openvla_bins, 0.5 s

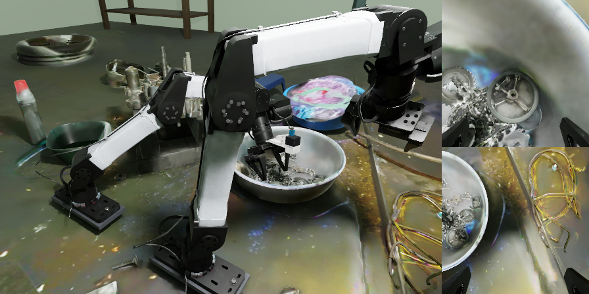R 325 -18 564, 32 56 76, 74 35 -57, 95. L 158 74 822, 29 96 0, -77 23 -60, 95. Camera 565, 0 -86 -52

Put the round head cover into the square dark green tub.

128 128 128 128 128 128 255 128 128 128 129 128 129 255
